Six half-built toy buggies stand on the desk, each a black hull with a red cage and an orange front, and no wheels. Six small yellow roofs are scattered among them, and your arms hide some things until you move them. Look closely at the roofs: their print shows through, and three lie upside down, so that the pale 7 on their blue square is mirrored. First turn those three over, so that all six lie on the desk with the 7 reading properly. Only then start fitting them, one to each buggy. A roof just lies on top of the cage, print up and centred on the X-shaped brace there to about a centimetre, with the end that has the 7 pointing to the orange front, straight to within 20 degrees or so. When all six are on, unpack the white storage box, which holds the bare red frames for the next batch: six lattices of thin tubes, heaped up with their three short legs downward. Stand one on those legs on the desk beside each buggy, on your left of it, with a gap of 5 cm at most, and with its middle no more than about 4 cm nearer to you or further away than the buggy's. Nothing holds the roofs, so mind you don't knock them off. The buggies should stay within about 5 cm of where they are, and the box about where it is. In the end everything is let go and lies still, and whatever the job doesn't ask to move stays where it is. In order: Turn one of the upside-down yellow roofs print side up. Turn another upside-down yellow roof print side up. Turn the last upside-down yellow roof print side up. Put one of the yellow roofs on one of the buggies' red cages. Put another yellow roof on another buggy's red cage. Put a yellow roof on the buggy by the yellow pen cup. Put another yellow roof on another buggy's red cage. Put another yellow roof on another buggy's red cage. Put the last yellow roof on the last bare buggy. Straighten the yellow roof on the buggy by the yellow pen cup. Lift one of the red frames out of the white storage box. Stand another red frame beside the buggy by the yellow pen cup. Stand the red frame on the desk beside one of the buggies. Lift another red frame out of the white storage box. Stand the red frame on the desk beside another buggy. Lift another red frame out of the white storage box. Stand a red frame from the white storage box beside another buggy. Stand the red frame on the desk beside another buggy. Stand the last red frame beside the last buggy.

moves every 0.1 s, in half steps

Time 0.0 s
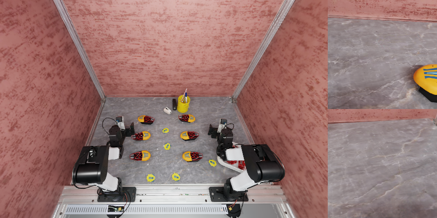C551 R594700379514532593599495487094 L438697378502531595600492500094

R493478480493496501495 L509482474493506501495
R485456458486490502495 L519462445488514502495
R477426433480484501494 L531436413483522504494
R470420415473480502494 L541432394474528506494
R465438406459476501494 L544454382461532507494
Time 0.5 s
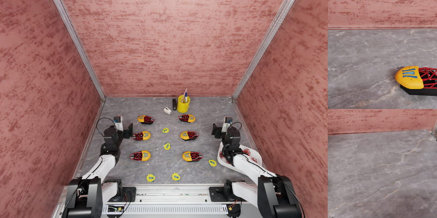C551 R592683370509533594600497491084 L442682367510531594599494491084

R460452400449474499494 L546470378452534509494
R458464394442474497494 L545474373448534510494
R460468387441474495494 L545474368447534511494
R461466383442474497494 L544472363449534511494
R465458381446476496494 L546468359451536513494
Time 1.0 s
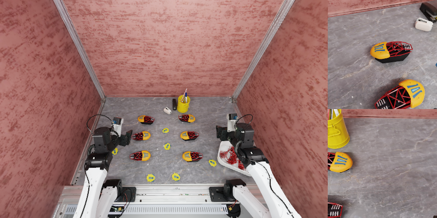C551 R586666356498550586600496504074 L449668348522548585597498475075

R465452378448476494494 L547464358453536513494
R466446377451476494494 L549458356456536513494
R469442377452478493500 L548454355459538516495
R472442377451478492500 L543454353459536516500
R473446379450480490500 L536454357460532521500
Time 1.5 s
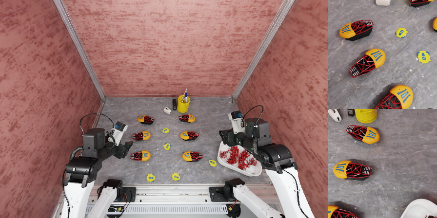C551 R577646336485568571597497523067 L460651322537564567587501451066

R480446378450484490500 L529456360461530522500
R496474406461492491500 L507482403469512519500
R511502436472500492500 L477506448476492515500
R520524459479506491500 L461524488482476513500
R516516476488506495500 L471518496488480508500
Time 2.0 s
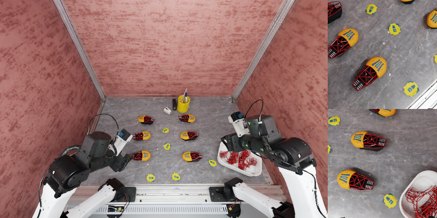C551 R575640324483580558595499530067 L464646307540575552579500439066

R511506485493504495500 L485508497494490505500
R507502489 L490502498497494503500
R505500493 L494500500
R503496497
R501494502
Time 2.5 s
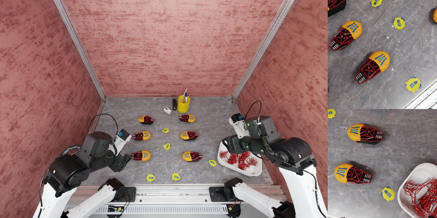C551 R576641322485582556596498529067 L462647307537577552581500442066

R498496501 L500496500
hold
hold
hold
hold
L519520513493500501500
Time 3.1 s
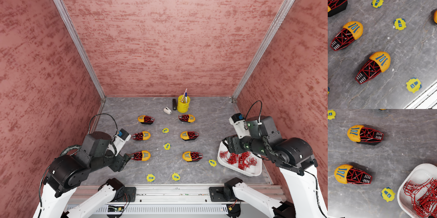C551 R576640322486582556596498528067 L462647307536577552582500442066

L535540528487498503500
L536542530485498504500
L541550542484494506500
L544550546485490504500
L549556548484490503500
